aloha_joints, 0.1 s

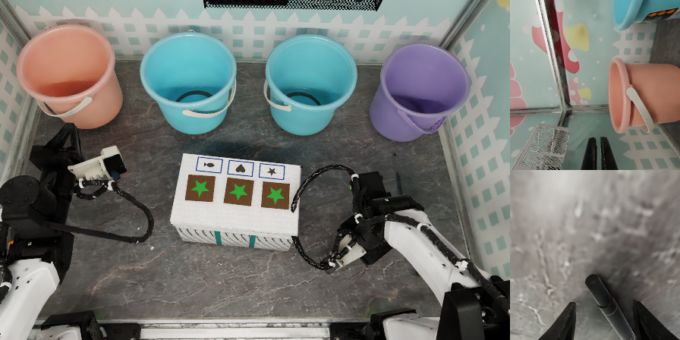R joints 9 81 41 -51 2 -116, 203 -280 21, 0 -5 -100, 81 58 -3, 52. L joints 5 62 26 34 6 91, 371 325 240, 100 0 -3, -3 2 -100, 0. Camera 3 -1 873, 42 -4 -91, -1 -100 5
[0.091, 1.074, 0.450, 0.594, 0.104, 1.594, 0.00, 0.158, 1.417, 0.718, -0.883, 0.035, -2.021, 0.56]

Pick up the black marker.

[0.091, 1.074, 0.450, 0.594, 0.104, 1.594, 0.00, 0.159, 1.418, 0.715, -0.861, 0.030, -2.019, 0.56]
